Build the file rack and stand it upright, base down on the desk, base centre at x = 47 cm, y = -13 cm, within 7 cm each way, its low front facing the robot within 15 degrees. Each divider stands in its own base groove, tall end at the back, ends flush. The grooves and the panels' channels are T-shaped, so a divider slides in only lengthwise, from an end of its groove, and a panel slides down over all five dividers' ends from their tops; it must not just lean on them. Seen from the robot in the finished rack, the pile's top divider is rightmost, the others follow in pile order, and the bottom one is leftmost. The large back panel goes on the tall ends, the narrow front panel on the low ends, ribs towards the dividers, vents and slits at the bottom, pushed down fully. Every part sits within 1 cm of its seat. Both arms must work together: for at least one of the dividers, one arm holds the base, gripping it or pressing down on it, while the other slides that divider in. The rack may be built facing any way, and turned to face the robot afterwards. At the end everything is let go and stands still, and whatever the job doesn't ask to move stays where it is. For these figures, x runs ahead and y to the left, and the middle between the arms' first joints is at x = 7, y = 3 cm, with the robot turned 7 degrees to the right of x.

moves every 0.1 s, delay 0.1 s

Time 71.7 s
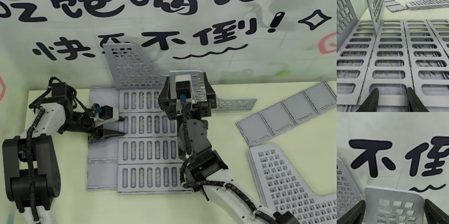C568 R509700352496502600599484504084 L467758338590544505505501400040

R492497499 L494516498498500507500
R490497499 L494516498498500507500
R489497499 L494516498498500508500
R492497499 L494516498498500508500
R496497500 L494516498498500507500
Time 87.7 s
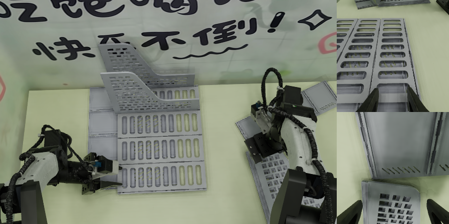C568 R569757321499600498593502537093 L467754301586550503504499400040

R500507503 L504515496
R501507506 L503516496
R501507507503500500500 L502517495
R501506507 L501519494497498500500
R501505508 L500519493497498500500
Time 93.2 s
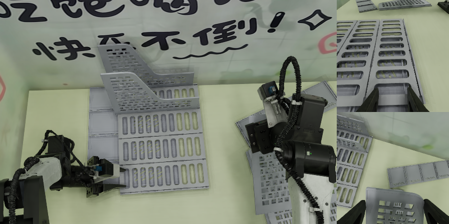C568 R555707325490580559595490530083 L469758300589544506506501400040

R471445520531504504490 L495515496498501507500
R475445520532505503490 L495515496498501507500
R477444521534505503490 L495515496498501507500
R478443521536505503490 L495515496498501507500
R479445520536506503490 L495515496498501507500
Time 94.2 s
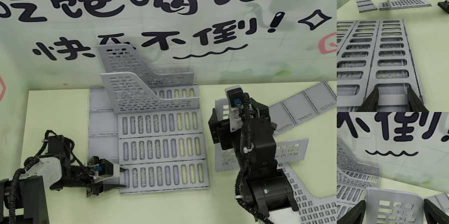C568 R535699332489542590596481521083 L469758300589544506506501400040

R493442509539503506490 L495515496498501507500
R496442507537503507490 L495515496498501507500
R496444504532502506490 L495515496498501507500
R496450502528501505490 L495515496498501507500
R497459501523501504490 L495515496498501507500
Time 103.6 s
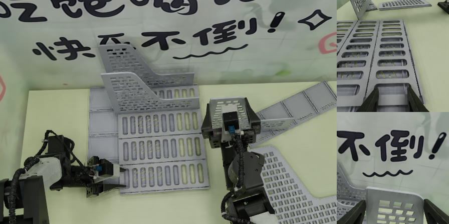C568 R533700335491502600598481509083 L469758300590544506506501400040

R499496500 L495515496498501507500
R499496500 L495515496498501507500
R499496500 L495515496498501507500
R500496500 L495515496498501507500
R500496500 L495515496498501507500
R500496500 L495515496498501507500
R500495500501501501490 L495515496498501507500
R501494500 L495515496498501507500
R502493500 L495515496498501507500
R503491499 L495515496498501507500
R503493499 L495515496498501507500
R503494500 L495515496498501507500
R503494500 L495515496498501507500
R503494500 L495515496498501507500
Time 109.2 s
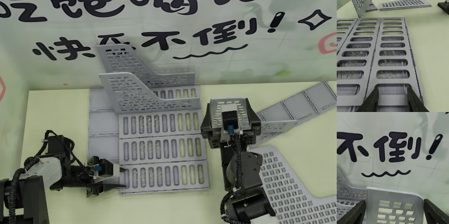C568 R533698334494503600598480506083 L469758300590544506506501400040

R498496500 L495515496498501507500
R498496500 L495515496498501507500
R498496500 L495515496498501507500
R499496500 L494515496498501507500
R499496500 L494515496498501507500
R499497500 L495515496498501507500
R499497500 L495515495498501507500
R499498500 L495516495498501507500
L494515496498501507500
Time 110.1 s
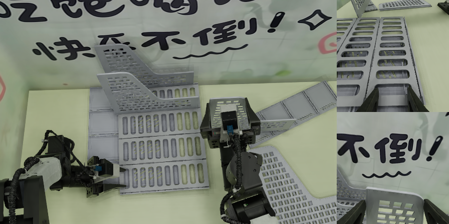C568 R533697334494502600598480507083 L469758300590544506506501400040

L494516495498501507500
L495516495498501507500
L494516496498501507500
L495516495498501507500
L495516495498501507500
R502504500 L494516495498501507500
R503505501 L494516495498501507500
R503507501 L495516495498501507500
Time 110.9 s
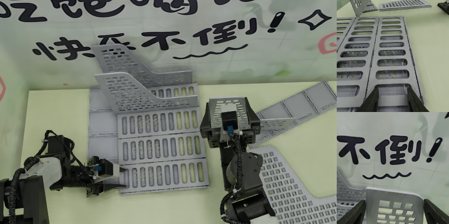C568 R532697334493501600598481507083 L469758300590544506506501400040

R505509501 L495516495498501507500
R506512501 L495516495498501507500
R507514502 L495516495498501507500
R507517502 L494516495498501508500
R507520502496500499490 L494516495498501508500
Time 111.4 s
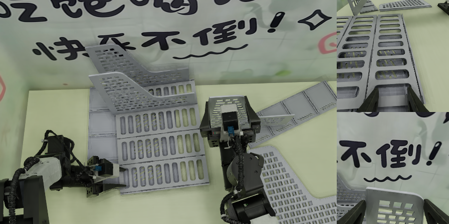C568 R532695334492498600598481508083 L469758301590543506506501400040

R509522502496501499490 L494516495498501508500
R511522502495501499490 L495516495498501508500
R513522502495502499490 L494516495498501508500
R514521503495503498490 L494516495497501508500
R513520503495503498490 L494516495497501508500
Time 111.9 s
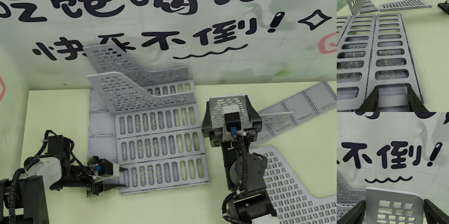C568 R532695334489497599598483510083 L469758301590543506506501400040

R512518503495503498490 L494516495498501508500
R512518503495504498490 L495516495498501508500
R512518502495504497490 L495516495497501508500
R512518502495505497490 L494516495498501508500
R512518502495505497490 L494516495497501508500
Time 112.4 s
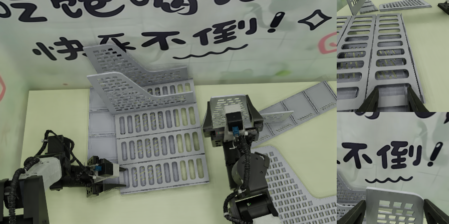C568 R533695334488497599598483511083 L469758301590543506506501400040

R512518502495505497490 L495516495497501508500
R512518502495505497490 L494516495498501508500
R511518502495504497490 L494516495497501508500
R509517502495504497490 L495515495498501507500
R506518502494503497490 L495515495498501507500
R503514501495502497490 L495515495498501507500
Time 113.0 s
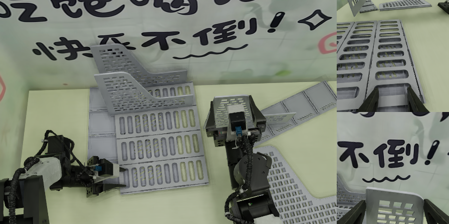C568 R535696334490497599598483510083 L469758301590544506506501400040

R503511501496502497490 L495515495498501507500
R503509500497501498490 L495515495498501507500
R502508501497501498490 L495515495498501507500
R502507501497501498490 L495515495498501507500
R501505500 L495515495498501507500
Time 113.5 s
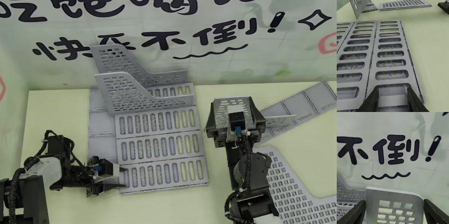C568 R535698335490500600598483509083 L469758301590544506506501400040

R500502500 L495515495498501507500
L495515495498501507500
L495515495498501507500
R500497500 L495515495498501507500
R499497500 L495515495498501507500
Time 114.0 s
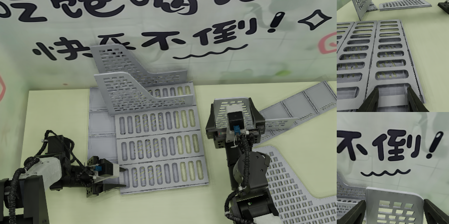C568 R535700335491502600598481509083 L469758301590544506506501400040

R499497500 L495515495498501507500
R499497500 L495515495498501507500
R499497500 L495515495498501507500
R499497500 L495515495498501507500
R499497500 L495515495498501507500
R499494501501499500490 L495515495498501507500
R498492502501497500490 L495515495498501507500
R497490503501496500490 L495515495498501507500
R496488503501495500490 L495515495498501507500
R493486504502495500490 L495515495498501507500
R490486505502495501490 L495515495498501507500
R488489505502496501490 L495515495498501507500
R486492505501497500490 L495515495498501507500
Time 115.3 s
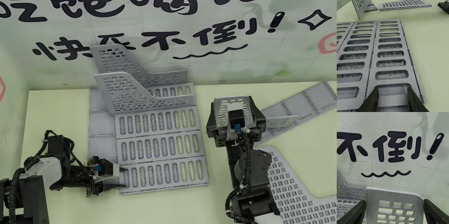C568 R535699335490502599598481510083 L469758301590544506506501400040

R488493504 L495515495498501507500
R487491504502497501490 L495515495498501507500
R489490505 L495515495498501507500
R490491505 L495515495498501507500
R492489504 L495515495498501507500
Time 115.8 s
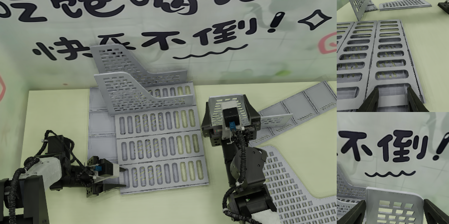C568 R532700336487504599597481513083 L469758301590544506506501400040

R495487503503500501490 L495515495498501507500
R497486502504500501490 L495515495498501507500
R496486502504499501490 L495515495498501507500
R497489502503499501490 L495515495498501507500
R497492501 L495515495498501507500
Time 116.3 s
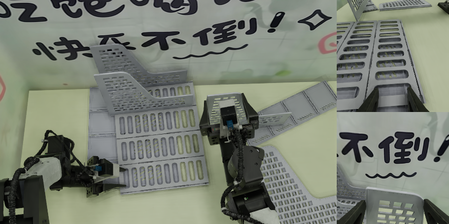C568 R531698337488503599597481513083 L469758301590544506506501400040

R497495501 L495515495498501507500
R498497500 L495515495498501507500
R499498500 L495515495498501507500
R500497500 L495515495498501507500
R500498500 L495515495498501507500
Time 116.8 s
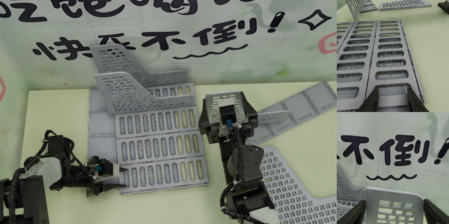C568 R530697337487502599597481513083 L469758301590544506506501400040

L495515495498501507500
L495515495498501507500
L495515495498501507500
L495515495498501507500
L495515495498501507500
R499502499 L495515495498501507500
R497503499 L495515495498501507500
R497505499 L495515495498501507500
R497507498 L495515495498501507500
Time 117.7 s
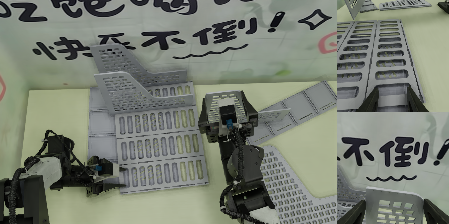C568 R530697337487501599597481513083 L469758301590544506506501400040

R500509498 L495515495498501507500
R501511498 L495515495498501507500
R501513498 L495515495498501507500
R501514498 L495515495498501507500
R501515498497501499490 L495515495498501507500
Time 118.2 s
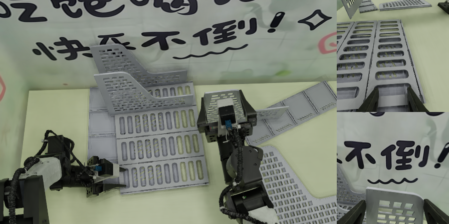C568 R529695337486499599597482513083 L469758301590544506506501400040

R501515498497501499490 L495515495498501507500
R501516498496501499490 L495515495498501507500
R501516497496501499490 L495515495498501507500
R501515497496501499490 L495515495498501507500
R502512498497501499490 L495515495498501507500
